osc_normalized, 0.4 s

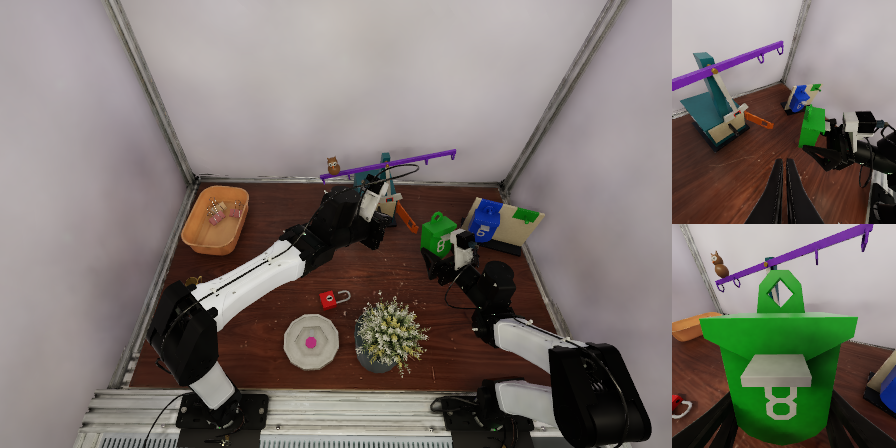R 353 -210 170, 89 43 -15, 43 -90 -3, 70. L 349 -62 283, 56 -74 -38, -71 -66 24, 4. Camera -147 63 894, 62 -1 -79, 0 -100 2

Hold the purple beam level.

[0.026, -0.275, -0.089, 0.000, 0.003, -0.217, -0.28, 0.139, 0.109, -0.061, 0.016, -0.094, 0.173, 0.93]
